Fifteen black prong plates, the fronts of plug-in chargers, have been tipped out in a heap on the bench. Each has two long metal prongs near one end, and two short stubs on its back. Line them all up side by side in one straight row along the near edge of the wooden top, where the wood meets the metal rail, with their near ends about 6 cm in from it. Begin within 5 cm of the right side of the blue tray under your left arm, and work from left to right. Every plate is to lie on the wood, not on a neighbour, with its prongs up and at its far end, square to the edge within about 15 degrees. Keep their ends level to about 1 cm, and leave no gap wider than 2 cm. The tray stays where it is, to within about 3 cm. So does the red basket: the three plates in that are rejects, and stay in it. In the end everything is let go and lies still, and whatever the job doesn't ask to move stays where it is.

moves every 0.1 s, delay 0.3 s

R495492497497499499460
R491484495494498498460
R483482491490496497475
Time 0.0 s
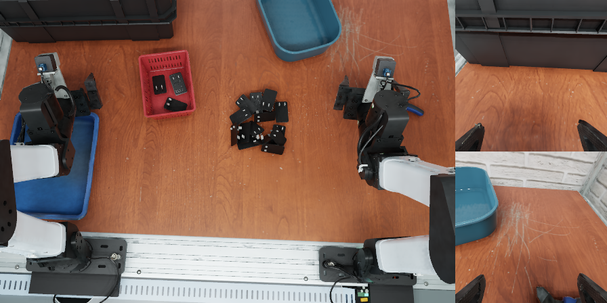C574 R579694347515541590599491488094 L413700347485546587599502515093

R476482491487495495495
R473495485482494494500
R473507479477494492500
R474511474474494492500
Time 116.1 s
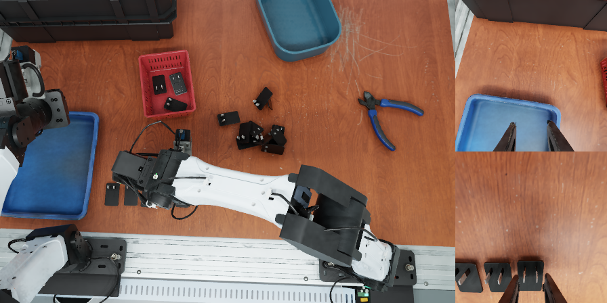C574 R478708287499599513600501496026 L415683326491582556599500515030

R501482498 L515500501498500500508
R501474498 L530500502495500500508
R502468497 L542500503492500499500
R503473498 L530497502494498499500
R512471501501498501500 L525496501495494500500
R519468505503495503500 L528497499493493500500
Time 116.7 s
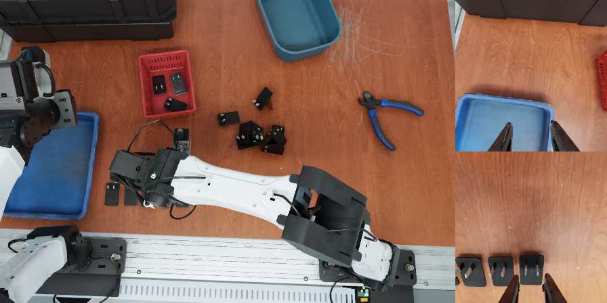C574 R478705286500599513600501496026 L421684326493584554599500512037

R524463509505493504500 L538497501492494500500
R521470508504494503500 L527497501494494500500
R524479511505492503500 L524497499494493500500
R532488512506490502500 L527498498492493501500
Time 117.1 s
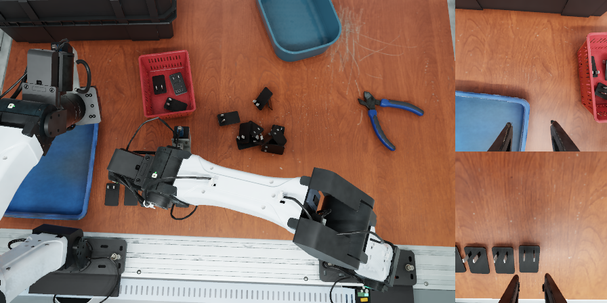C574 R480700286499599514600501499026 L433684327494588547599500512037

R537491513507489502500 L533498499492494501500
R534485516509488505500 L539498499491495500500
R529482518510487508500 L537498497491494501500
R524485516509488507500 L530498497492494501500
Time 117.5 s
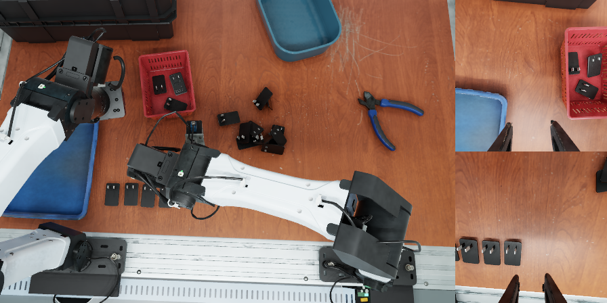C574 R489695287497598517600502506026 L444683328494591541599500513037

R525487516509488506500 L531499496491495502500
R526489516510487505500 L532500494490495502500
R522491513508489504500 L525499495492495502500
R523489514509489505500 L527500493492496502500
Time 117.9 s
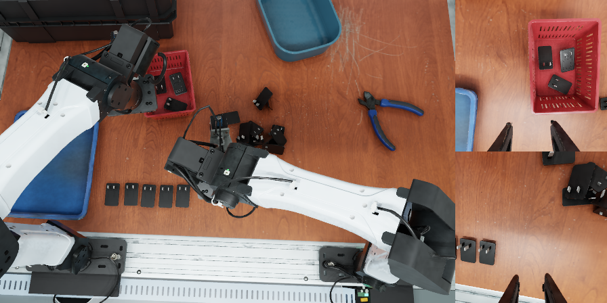C574 R500691291492597524599505515026 L457683329495594534599500514037

R523488515510488505500 L529500492490496502500
R529490515511487505500 L535500494489496502500
R530488515511487505500 L539501493489497501500
R526488514511487505500 L534504490488497501500
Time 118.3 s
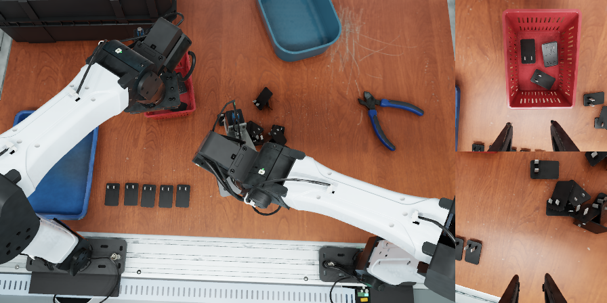C574 R508690294487595529597506525026 L467683330494596527599501517037

R523489513510487504500 L530506489488497502500
R521491511510487504500 L527509489488497502500
R519492510509487504500 L526512488489497502500
R517493508508487504500 L523515488489497502500
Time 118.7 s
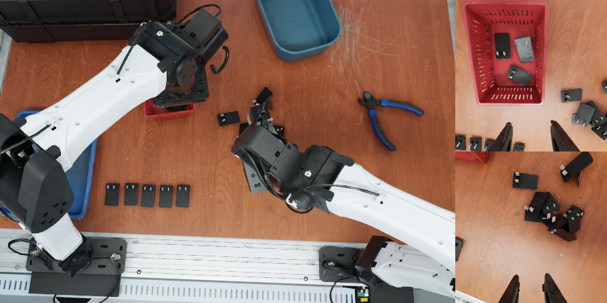C574 R520687298482591536594505534026 L481683331495598520598502518037

R515492508508487504500 L521516488490498502500
R514493507507488504500 L518517489490498502500
R513494506507488504500 L516518489491498502500
R511494505507488504500 L514518490491498502500
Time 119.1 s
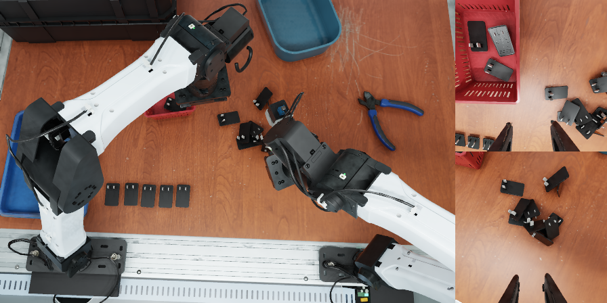C574 R528686302478588542591503541026 L490686332495599513598502520037

R509494504507489504500 L513518490492499502500
R503495503505490504500 L509513490493499503500
R501495503505491504500 L507511490494500503500
R501496503505492504500 L507509490494500502500
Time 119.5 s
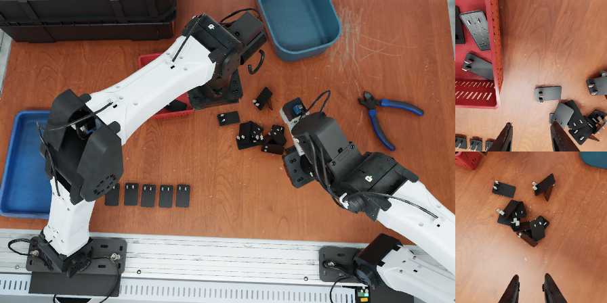C574 R535684304476586545588500547026 L496692331495600507598503521037

R502496502505493505500 L506509490494500502500
R500495502504494505500 L504509490494500503500
R496495501503494505500 L504509490495500503500
R494497501503495505500 L504509490495500503500
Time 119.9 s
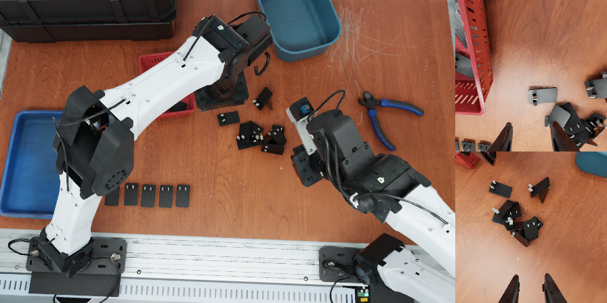C574 R539684305474584547586498551026 L498695331495600504598504521037

R494497500502496505500 L505509490494500503500
R494497501502497505500 L506509491495499503500
R494497501502497505500 L503507490495499503500
R495497501502497504500 L500505489495500503500
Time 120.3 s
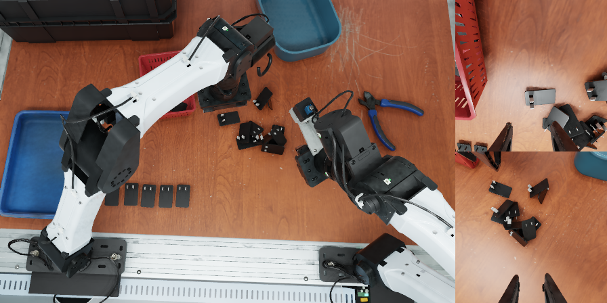C574 R540684305472584547585498553026 L500697331496600502598504521037

R496498500502498503500 L499503489496500503500
R498498500 L499503489496500503500
L499503490496500503500
L499503490496500503500
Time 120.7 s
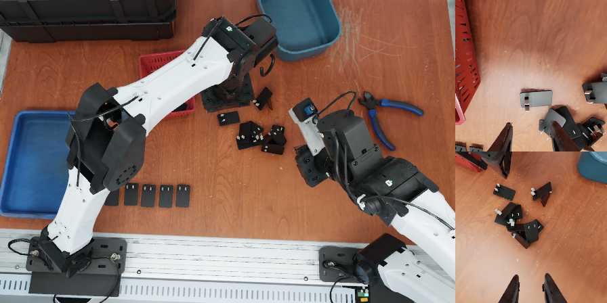C574 R539683305469582548583500555026 L501698332496600501598504522037

L499503491497500503500
L499502494498500502500
L499501496
hold
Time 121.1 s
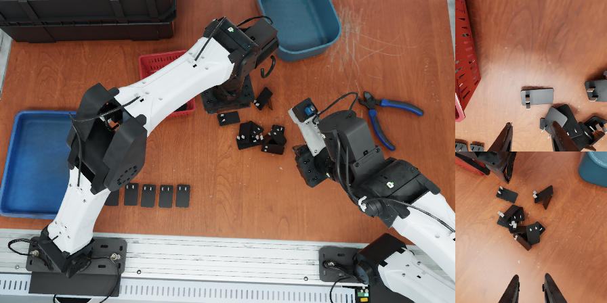C574 R538683305467581548583500556026 L501698330495600499597505522037

hold
hold
L499510501
L498519501
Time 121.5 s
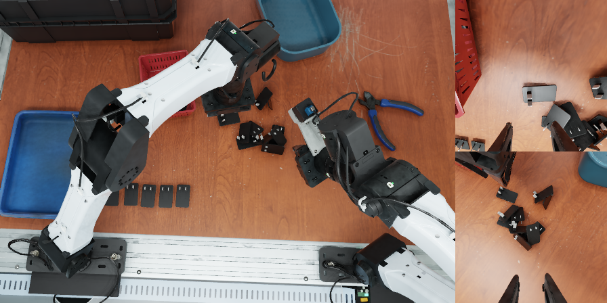C574 R538683305467581548583500556026 L501699329493600498597507522037

L497524501
L497527501
L499523503
L500519504
L499515504
L499512503
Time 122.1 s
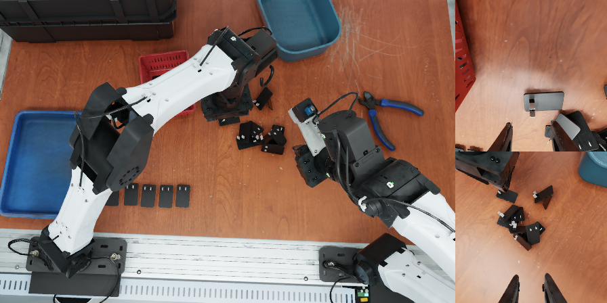C574 R538683305467581548583500556026 L500704328492600497597508522037

L499509502
L499507502
L498506501
L498506501
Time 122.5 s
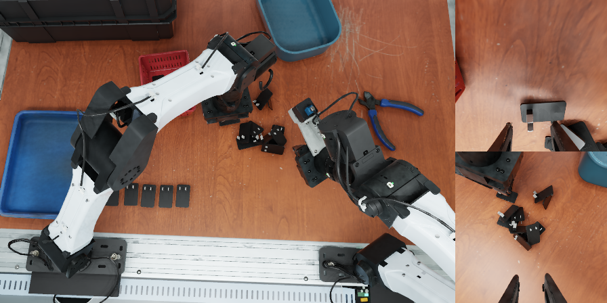C574 R538683305467581548583500556026 L501708328493600498597507522037

L497506500
L497506500
L497505500500501500494
L499503501500500500494
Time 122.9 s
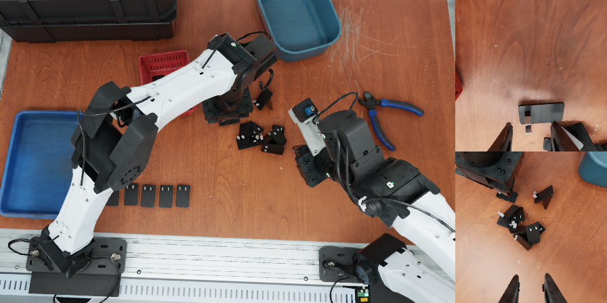C574 R538683305467581548583500556026 L501708329494600498597507522037

L499501502500500500489
L499499502500500500489
L499499502500500500489
L500498502500500500489
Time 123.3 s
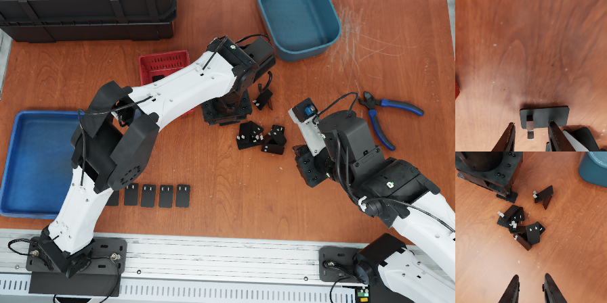C574 R538683305467581548583500556026 L500710328493600498597507521030

L500499501500500500489
L500498501500500500492
L501498501501500500494
L501498501501500500495
